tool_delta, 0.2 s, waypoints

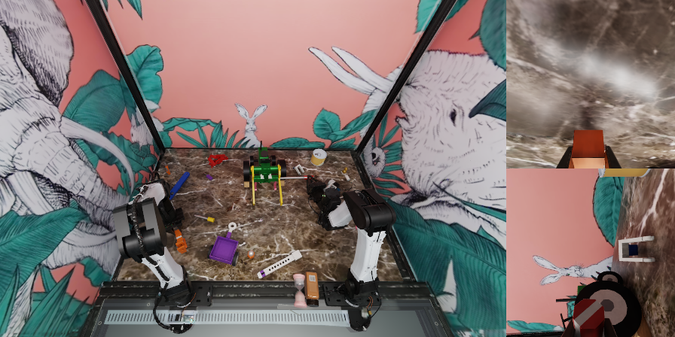R 284 790 589, -23 9 97, 0 100 -9, 17. L -305 840 342, 12 96 -24, 90 -1 44, 21. Camera 880, 1 77 63, 100 -2 0

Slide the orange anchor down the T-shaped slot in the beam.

R500500500500500500483 L491535449496516503479
